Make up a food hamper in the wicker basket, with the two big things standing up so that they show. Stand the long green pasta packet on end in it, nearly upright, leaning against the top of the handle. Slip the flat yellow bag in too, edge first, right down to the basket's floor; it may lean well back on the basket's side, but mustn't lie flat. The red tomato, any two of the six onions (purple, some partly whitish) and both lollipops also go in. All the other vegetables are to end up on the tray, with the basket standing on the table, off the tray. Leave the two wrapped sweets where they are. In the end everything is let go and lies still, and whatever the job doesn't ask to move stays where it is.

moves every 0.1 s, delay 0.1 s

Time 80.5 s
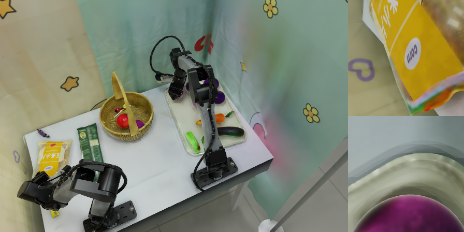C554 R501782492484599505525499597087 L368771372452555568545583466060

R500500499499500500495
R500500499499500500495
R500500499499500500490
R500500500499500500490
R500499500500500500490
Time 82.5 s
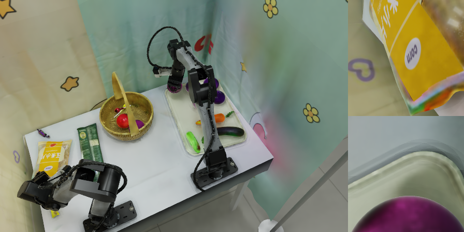C554 R497768490484599502517501599071 L368771372452555568545583466060

R457464464502479502500
R466469469502482502500
R480473481503488502500
R479474484504488503500
R474477481504486503500
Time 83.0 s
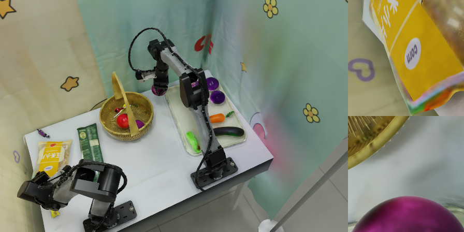C554 R480760479483599497493502600071 L368771372452555568545583466060

R466477476505483503500
R472479480504486503500
R473484479504486503500
R476489481504487503500
R477492482504487503500
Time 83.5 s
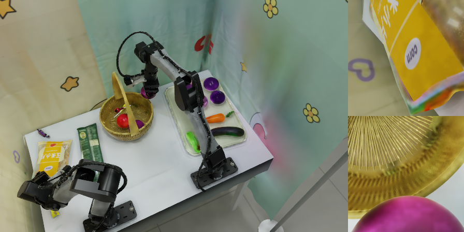C554 R468757471482598496476499597071 L368771372452555568545583466060

R477493483504488503500
R482492488504490503500
R487494491503492503500
R491496493503494503500
R492497493503494502500
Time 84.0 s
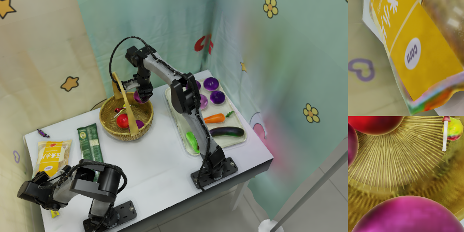C554 R461757465482598495465498594071 L368771372452555568545583466060

R492497493503494502500
R491494494503494503500
R492495494503495503500
R493496494503495502500
R494495494502495502500
